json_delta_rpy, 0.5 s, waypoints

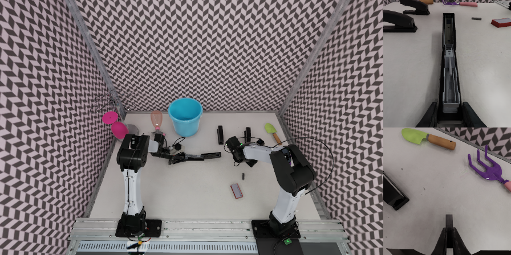R 350 -284 57, 39 -66 -64, -83 -56 7, 9. L 365 112 13, 0 -93 -38, -100 0 2, 31. Camera -120 53 885, 64 2 -77, 1 -100 -2

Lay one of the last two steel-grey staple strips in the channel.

{"right": {"position": {"x": 12.6, "y": 63.2, "z": 43.4}, "rotation": {"roll": 0.5, "pitch": -1.7, "yaw": 27.1}, "grip": 0.04}, "left": {"position": {"x": -0.4, "y": 0.7, "z": -0.4}, "rotation": {"roll": 0.3, "pitch": 0.2, "yaw": 0.0}, "grip": 0.20}}
